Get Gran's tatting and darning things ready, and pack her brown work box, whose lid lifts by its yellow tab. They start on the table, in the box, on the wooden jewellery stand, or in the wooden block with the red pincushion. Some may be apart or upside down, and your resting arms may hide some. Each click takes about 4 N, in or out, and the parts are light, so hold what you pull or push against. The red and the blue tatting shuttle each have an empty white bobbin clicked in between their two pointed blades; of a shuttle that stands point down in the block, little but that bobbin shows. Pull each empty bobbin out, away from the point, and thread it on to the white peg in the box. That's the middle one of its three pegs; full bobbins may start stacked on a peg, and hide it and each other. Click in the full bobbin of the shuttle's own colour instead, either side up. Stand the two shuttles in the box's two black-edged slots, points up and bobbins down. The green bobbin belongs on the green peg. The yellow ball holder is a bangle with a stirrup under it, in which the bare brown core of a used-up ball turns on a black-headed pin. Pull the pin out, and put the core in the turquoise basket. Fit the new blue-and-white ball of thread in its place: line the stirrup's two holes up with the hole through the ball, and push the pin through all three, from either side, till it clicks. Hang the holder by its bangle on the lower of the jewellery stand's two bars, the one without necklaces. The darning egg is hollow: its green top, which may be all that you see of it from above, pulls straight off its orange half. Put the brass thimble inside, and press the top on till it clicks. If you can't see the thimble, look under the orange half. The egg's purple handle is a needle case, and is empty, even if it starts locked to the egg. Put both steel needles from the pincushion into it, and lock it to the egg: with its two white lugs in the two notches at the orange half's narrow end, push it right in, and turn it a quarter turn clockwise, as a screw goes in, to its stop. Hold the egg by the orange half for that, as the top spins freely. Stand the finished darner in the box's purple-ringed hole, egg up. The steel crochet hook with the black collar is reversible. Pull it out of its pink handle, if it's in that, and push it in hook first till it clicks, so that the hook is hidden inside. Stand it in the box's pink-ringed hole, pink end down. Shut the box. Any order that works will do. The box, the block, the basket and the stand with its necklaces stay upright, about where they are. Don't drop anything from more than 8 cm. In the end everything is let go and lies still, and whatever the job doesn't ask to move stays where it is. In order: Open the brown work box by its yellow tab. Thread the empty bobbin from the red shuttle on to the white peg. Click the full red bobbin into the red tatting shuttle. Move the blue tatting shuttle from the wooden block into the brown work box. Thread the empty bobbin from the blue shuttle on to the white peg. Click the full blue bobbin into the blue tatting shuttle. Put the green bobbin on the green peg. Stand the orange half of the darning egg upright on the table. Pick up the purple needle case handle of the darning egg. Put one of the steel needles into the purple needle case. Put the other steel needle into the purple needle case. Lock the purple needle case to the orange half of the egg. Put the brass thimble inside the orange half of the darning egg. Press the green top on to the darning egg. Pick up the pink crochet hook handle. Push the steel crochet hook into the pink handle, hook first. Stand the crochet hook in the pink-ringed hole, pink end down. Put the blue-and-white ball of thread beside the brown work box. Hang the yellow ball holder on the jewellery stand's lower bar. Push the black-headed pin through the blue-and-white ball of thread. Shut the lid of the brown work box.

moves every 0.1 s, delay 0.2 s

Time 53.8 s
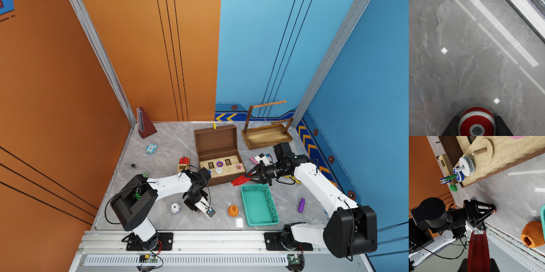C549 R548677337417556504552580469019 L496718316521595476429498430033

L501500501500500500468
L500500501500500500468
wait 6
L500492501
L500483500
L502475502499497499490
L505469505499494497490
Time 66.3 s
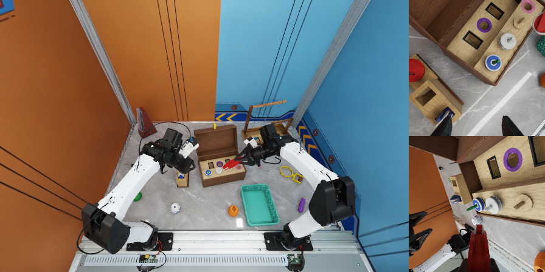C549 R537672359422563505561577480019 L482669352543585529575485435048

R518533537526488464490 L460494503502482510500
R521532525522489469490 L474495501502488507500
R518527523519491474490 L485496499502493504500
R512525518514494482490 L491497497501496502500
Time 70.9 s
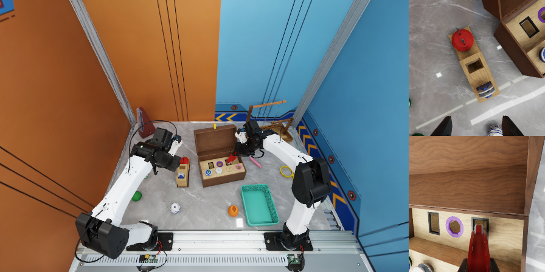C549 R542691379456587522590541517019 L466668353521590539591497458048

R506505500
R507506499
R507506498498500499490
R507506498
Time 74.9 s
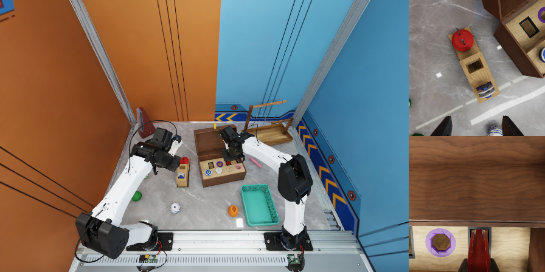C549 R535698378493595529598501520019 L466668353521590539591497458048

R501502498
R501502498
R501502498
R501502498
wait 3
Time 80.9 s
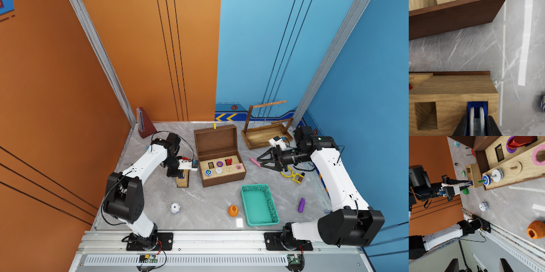C549 R558653342415551514549585481039 L472695352528596497499497400019

R479492499504497511500 L499497499
R487493502503498508500 L499490499
R495494503502500506500 L499476499
R496496500501499505500 L499463499
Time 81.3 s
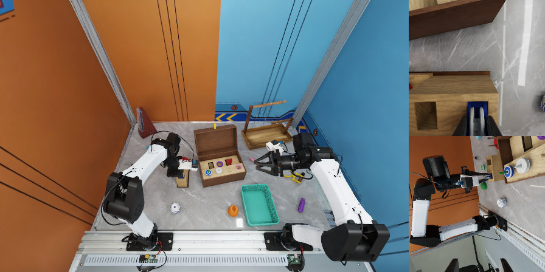C549 R553651338409539514537592485039 L472695352528596497500496400019

R496497497501499505500 L499453499
R496498496500498504500 L498452498
R496498496501498504500 L501454496501495499490
R497497495501498504500 L503457495502492498490
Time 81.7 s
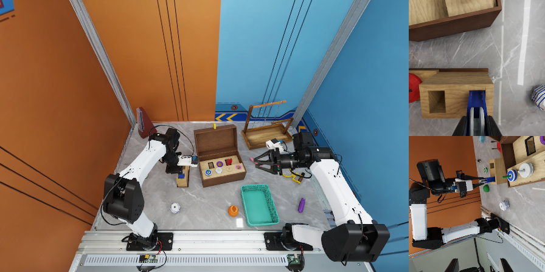C549 R552651340409538515535592485039 L472685352528596496500496400019

R497497495501498504500 L513462494505481494490
R496497495501498504500 L522463493508471490490
R497497495501498504500 L533458492511461482490
R497498496501498504500 L538456494512453475490
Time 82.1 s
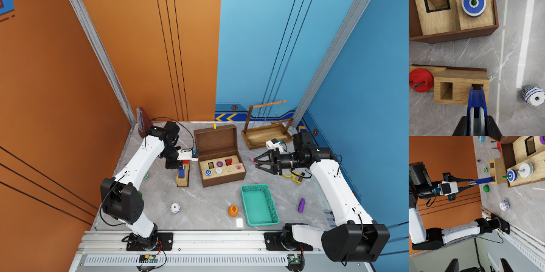C549 R552651340409537515535592485039 L475674352530595501509498400019

R497497495501498504500 L542455499508449466490
R497498495501498504500 L544453505505448460490
R496498495501498504500 L545452509501450453490
R497498495501498504500 L546450511498453448490
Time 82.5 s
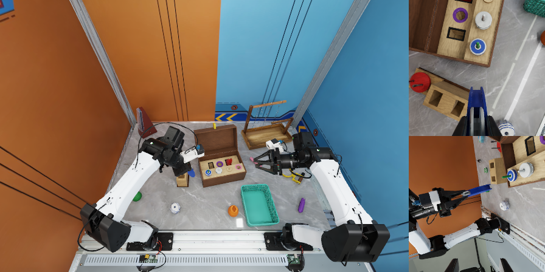C549 R552651340409537515535592484039 L486664345544587523545500411019

R497498495501498504500 L545449511494458444490
R497497495501498504500 L545445513492462441490
R497497495501498504500 L544444512488468438490
R497497495501498504500 L544443511486473436490
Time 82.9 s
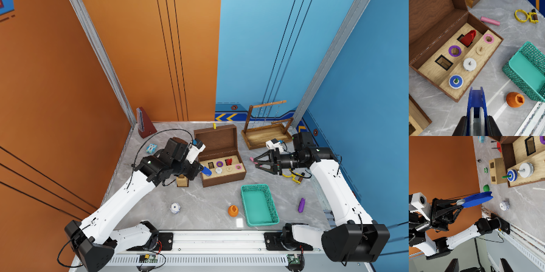C549 R552651340409537515535592484039 L499656341564566539571469437019

R497498495501498504500 L541444510483479435490
R497498495501498504500 L540444508482484434490
R497498496501498503500 L536447506482490437490
R497498497501498503500 L533448504483495438490
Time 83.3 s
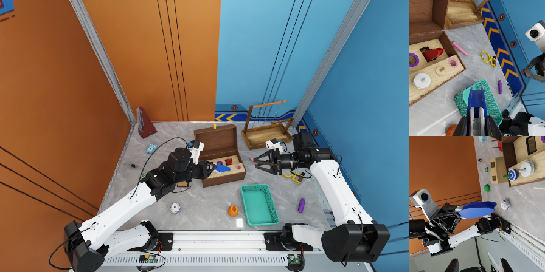C549 R552651340408537515534593484039 L512653340580539545557425466019

R498498497501498502500 L528454504484499443490
R498498497501498502500 L525460501485503446490
R498498497501499502500 L518465499488504453490
R498498497 L513466497492505457490
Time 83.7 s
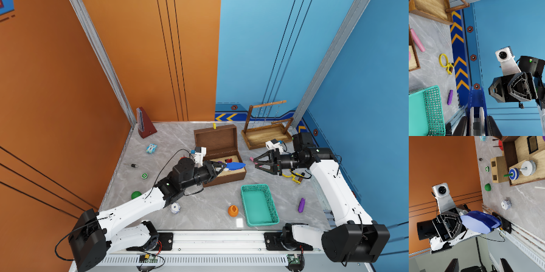C549 R552651339408536515534593484039 L523654341589512545518402491019

R498498497 L508471496495505462490
R498498497501499502500 L505477496497505466490
R498498497 L502482495499504470490
R498499498 L500483495500504473490
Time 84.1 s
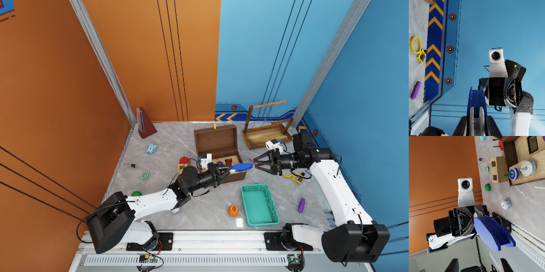C549 R552651339408536515534593484039 L529658341591496541492401508019

R498500499 L496474495504502477490
L493466496506500481490
L491462496507499484490
L492466497507498487490
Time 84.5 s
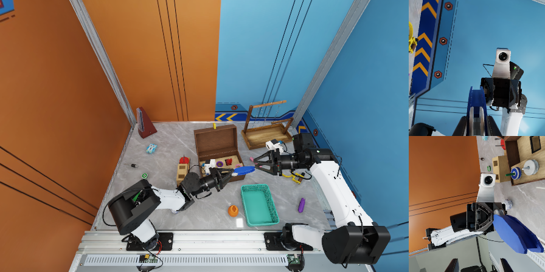C549 R552650339407535515533593485039 L532665340591485538477404518019

L493472498506498489490
L493474498506498490490
L493475499506498490490
L492475499506498490490
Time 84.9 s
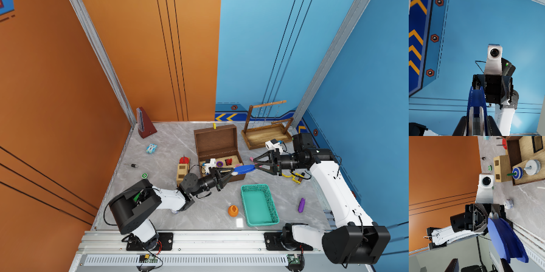C549 R552650339407534515532594486039 L532663340591481537473405517019

L492475499506498490490
R497508500499500501500 L492475499506498490490
R494514501498501503500 L493474499506498490490
R491519502497502504500 L493474499506498490490
R490520505496503504500 L493470500507497489490
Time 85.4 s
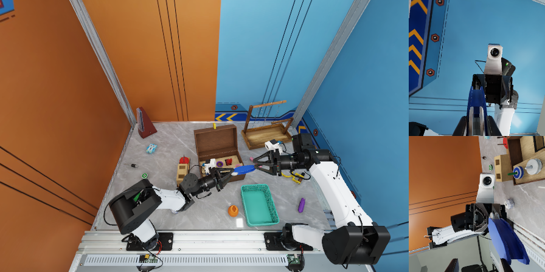C549 R551651338407533514531594486039 L532663339591482537474405517019

R490519507496503504500 L492465501508497488490
R491519509496503504500 L492460501509496487490
R494514509496503502500 L492456501510496485490
R497510508497503500500 L491452501511496484490
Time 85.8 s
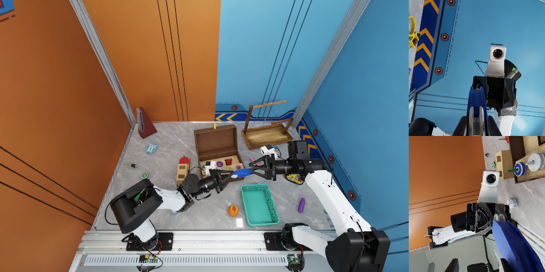C549 R547656337405527513525595484039 L532668339592488536479405521019

R500506507498503499500 L491448500512497482490
R501506505498503499500 L491448500512497482490
R501506504498503498461 L491448499512497483490
R501506504498502498461 L491448500512497483490
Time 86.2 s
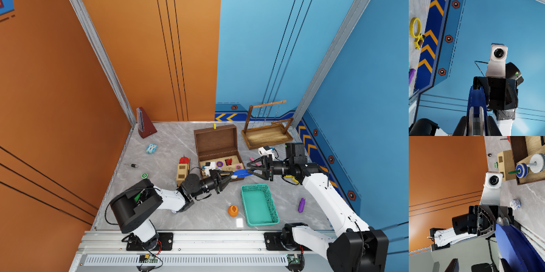C549 R546658338404525514522596482039 L532669339592490537480405523019

R501505504499502498484 L492453500511497484490
R501503504 L493459501509497486490
R501503504 L493460501509497487490
R501503504 L493459501509497487490
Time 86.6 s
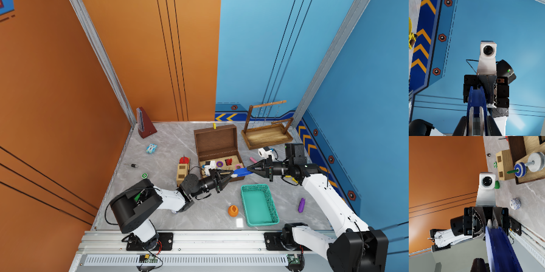C549 R546659338404525514522596480000 L532666339592485537477405520019

R501503504 L493459501509497487490
R501503504 L493459501509497487490
R502503504 L493459501509497487490
R501503504 L493459501509497487490
R501503503 L493460500509497487490
R501503503 L493460500509498487490
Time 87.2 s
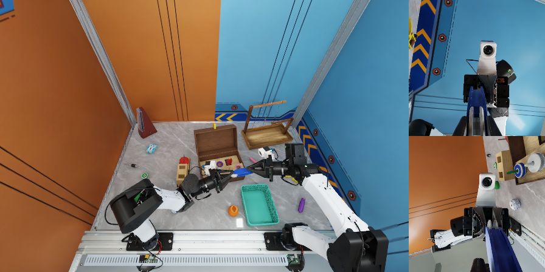C549 R546659338404525514522595480000 L532666339592485537477405520019

R502503503 L494462499509498487490
R502504502 L494462499509498487490
R502504502 L494462499509498487490
R502504502 L494462499509498487490
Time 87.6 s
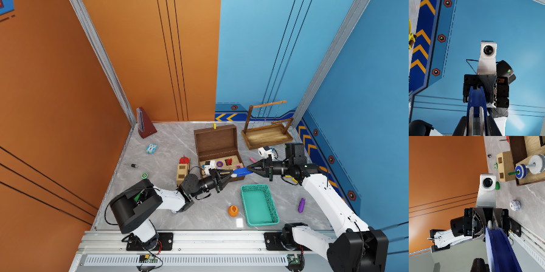C549 R546659339404525514522596482000 L532666339592485537476405520019

R502504502 L494462499509498487490
R502504502 L494462499509498487490
R502504502 L494462499509498488490
R502504502498502498500 L494463499509498488490
R501504502 L494463499509498488490
R501503501 L494463499509499488490
R501503501498501499540 L494463499509499488490
R501503501498501499540 L494463499509499488490
R502505501497501498527 L494461498509499487490
R502511501495502497500 L493455498511499485490
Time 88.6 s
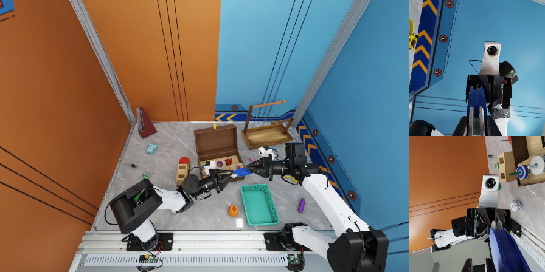C549 R546657339404524514522596484026 L532668339592487537478405521019

R502511500495502497500 L493455498511499485490
R502511500495502498500 L493455498511499485490
R502511501495502498500 L493455498511499485490
R502511501495502498500 L493455498511499485490
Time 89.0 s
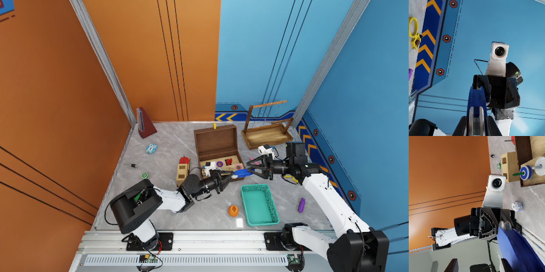C549 R546657339404524514521597485040 L533668339592488537479405521019

R501511500495502498500 L493455498511499485490
R514508499495502497500 L493456498511499485490
R527505497494503497500 L493456498511499485490
R525507497493503498500 L493458497510499486490
R514512492492501498500 L493464497509499488490
R504518491492500497500 L493469497509499489490
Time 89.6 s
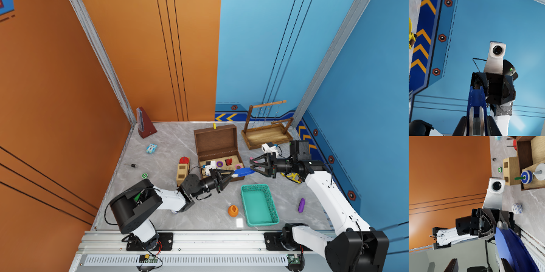C549 R550654340404523517521597488040 L533666339592485537476405520019

R503518493492501496500 L493468497509499489490
R503518495491501496500 L492468498508498489490
R503518496491502495500 L492468499508498489490
R502518497491502495500 L492468499508498489490
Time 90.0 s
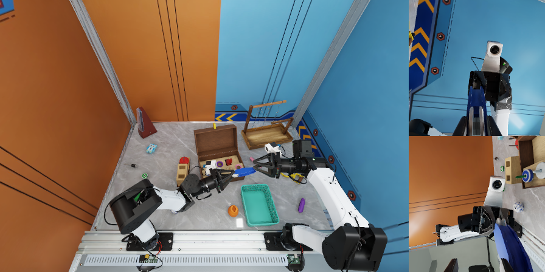C549 R552653339403521516519597489040 L533665339592484536476405520019

R502518498491502495500 L491468500508498489490
R503518498491502495500 L491468500508497489490
R498523498490502496500 L492468500508497489490
R492529498489501496500 L491468500508497489490
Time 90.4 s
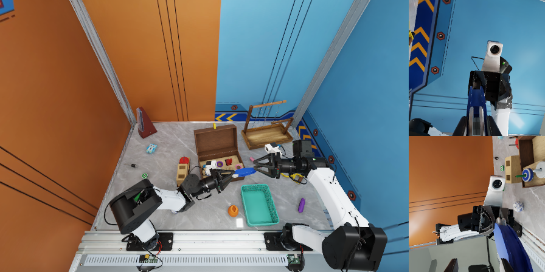C549 R552653339403521515519597489040 L533665338592484536476405520019

R489533498488500497500 L491468500508497489490
R486535497487500497500 L492467499509498488490
R490531498487501496500 L491463498510498487490
R494527497487502496500 L491461498510498486490
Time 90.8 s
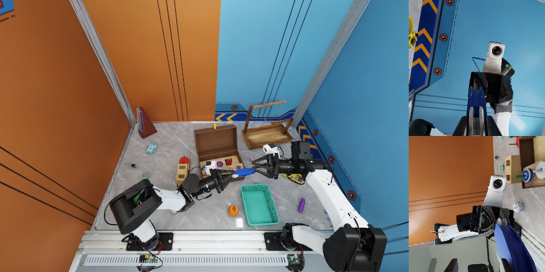C549 R550655339403520514519598490040 L533667339592487537478405521019

R496525497486502496500 L491459497511498485490
R498525496487502496500 L491459497511499485490
R498525495487502495500 L492459496511499485490
R498525495487502495500 L492459496511499485490
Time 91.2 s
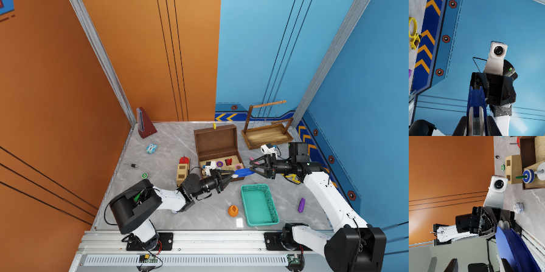C549 R548656340403519514518598490040 L533668339592488538479405522019

R498525495487502495500 L492459496511499485490
R498525495487502495460 L492459496511499485490
R498525495487501495460 L492459496511499485490
R498523494487501496483 L493464496510500487490
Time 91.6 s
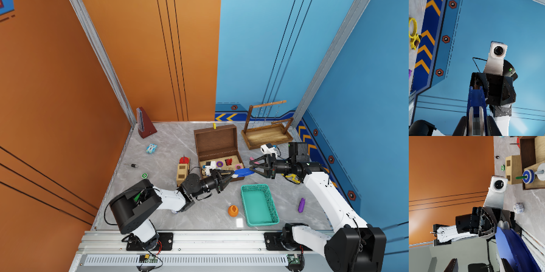C549 R548657340403520514519598490029 L533667339592487538478405521019

R498521494488501497500 L494470496508500489490
R498521494488501497500 L494470496508500489490
R498521494488501497500 L494470496508500489490
R498521494488501497500 L494470495509500490490
R498521494488501497500 L494470496509500490490
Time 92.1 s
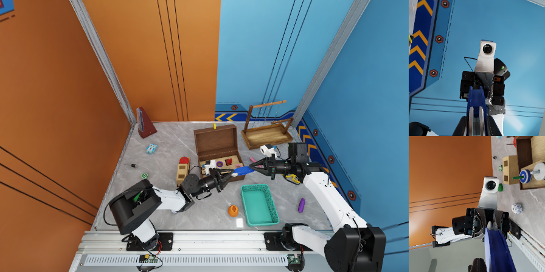C549 R548657340403521515519597489000 L532665340591484538475405519019

R498521494489501497500 L494471496509500490490
R498521494489501497500 L494471495509500490490
R498521494488501497500 L494471495509500490490
R498521494488501497500 L494471495509500490490
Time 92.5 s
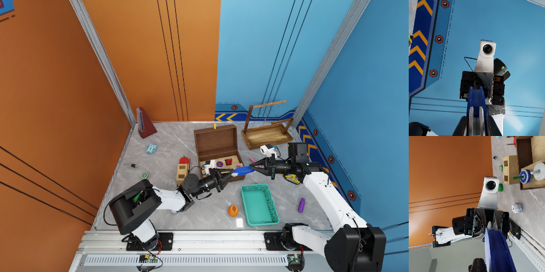C549 R548657340403521515519598489000 L532665340591484538475405519019

R498521494488501497500 L494471495509500490490
R498521494488501497500 L494471495509500490490
R498521494488501497500 L494471495509500490490
R499521494488501497500 L494471495508500490490
R499522494488501497500 L495471495508500490490
R499522494488501496500 L495472496508500490490
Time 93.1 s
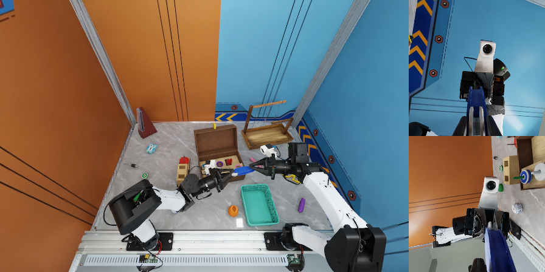C549 R548657340403520515519598489000 L532664340591484538475405519019

R499522494488501496500 L495472496508500490490
R499522494488501496500 L495472496508500490490
R499522494488501496540 L495472496508500490490
R499522494488501496540 L495472496508500490490
R499523494488501496527 L494469496509500488490
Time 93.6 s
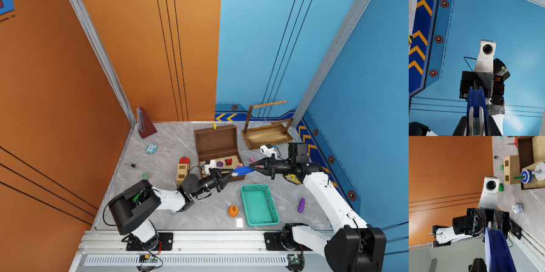C549 R548657340403520514519598489007 L532665339591485538476405519019

R500527495487502495500 L493462496510499486490
R500527495486502495500 L493462496510499486490
R500527495486502495500 L492462497511499486490
R500527495486502495500 L493462497511499485490
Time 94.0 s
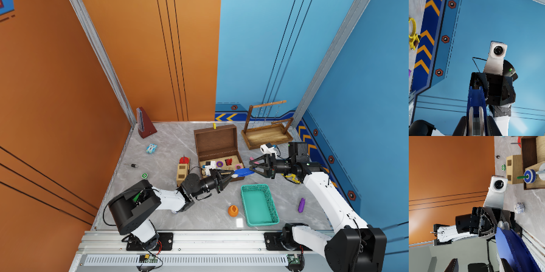C549 R548656340403519514518598491039 L533667339592488538479405521019

R500527495486502495500 L493462496511499485490
R500527495486502495500 L493461496511499485490
R512524494486502495500 L493461496511499485490
R525521492486503495500 L492461497511499485490
R523519491486502496500 L492462497510499485490
R515521491488502496500 L492463498510499486490
R505524489490500494500 L492464497510499487490
R504524491491501492500 L492464498510499486490
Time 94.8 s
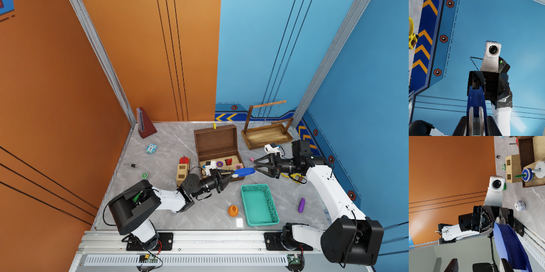C549 R553655340402517514516598486040 L533666339592487538478405521019

R503524494491502492500 L492464499510498486490
R503524495491502492500 L491464500510498486490
R503524496491502491500 L491464501510497486490
R504524496491502491500 L491464501510497486490
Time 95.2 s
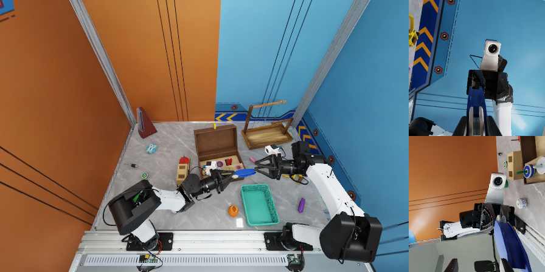C549 R553655339402516513515598487040 L533666338592487536479405521019

R497527497490502493500 L491464501510497486490
R489531497490502494500 L491464501510497486490
R485534498490503495500 L491464501509497486490
R482535500489503495500 L491462500510497486490
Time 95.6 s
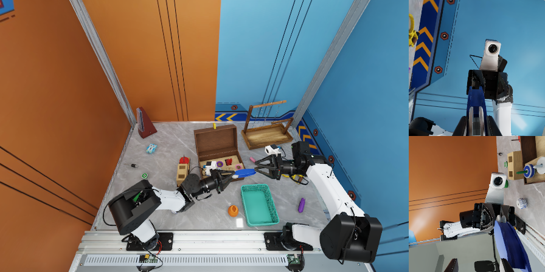C549 R553655339402516513514598487040 L533667338593487536479405521019

R488531504487504495500 L491459499511498485490
R493530506485505494500 L492458497511498484490
R497528503483505495500 L494458495511500484490
R498528500483504495500 L495458493512501484490
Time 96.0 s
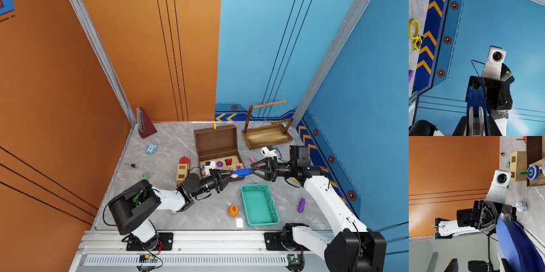C549 R549657338402515513514599494040 L532668340592489539480405522019

R499528498483503496460 L495458492512501484490
R499528498483503496460 L495458491512502484490
R499526497484503496483 L496464491510502487490
R499524497485503496500 L498470491509503489490
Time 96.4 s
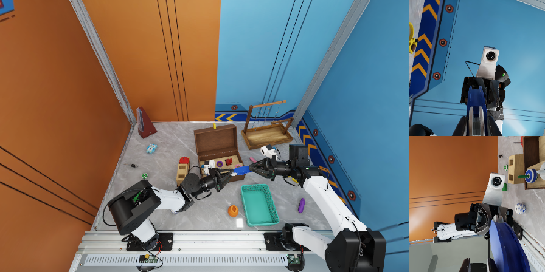C549 R548658339402516514515599492009 L532666341590486540476405519019

R499524497486503496500 L498469491509503489490
R499525497486502496500 L498469491509503489490
R499525497486502496500 L498469491509503489490
R499525497486502496500 L498470491509503489490
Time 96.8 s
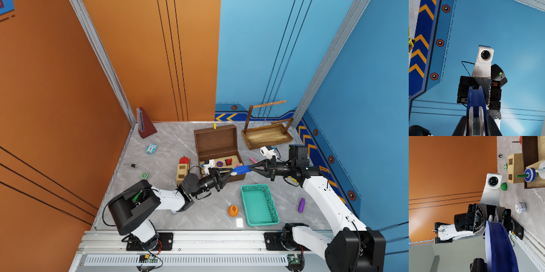C549 R548658339402516514515598491000 L531665341590485541476405519019

R499524496486502496500 L498470491509503489490
R499524496486502496500 L498470491509503489490
R499524496486502496500 L498470491509503489490
R499524496486502496500 L497470491509503489490
R499524496486502496500 L497470491509503489490
R499524496486502496500 L497469491509503489490
R499524496486502496500 L497470491509503489490
R499524496486502496500 L497470491509503489490
R499524496486502496500 L497470491509503489490
R499524496486502496500 L497470491509503489490
R499524496486502496540 L497469491509503489490
R499524496486502496540 L497470491509503489490
R499525496486503496528 L497467492510502488490
R499528496485503495500 L496459491512502485490
R499529497484503495500 L495459492512502485490
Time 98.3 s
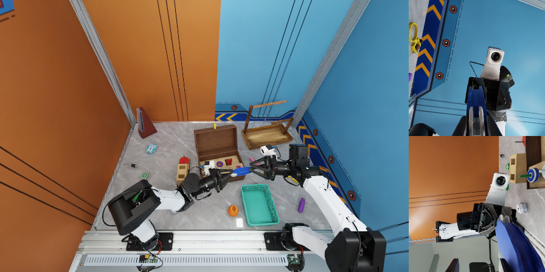C549 R548657339402515514514599492038 L532668341591489540479405522019

R500530497484503495500 L495459492512502485490
R500529497484503495500 L495459492512502485490
R500529496484503495500 L495459492512502485490
R500529496484503495500 L495459492512501485490
R512526495484504495500 L495459492512501485490
R525524494483504495500 L495459492512501485490
R523524494483504496500 L495459493512501485490
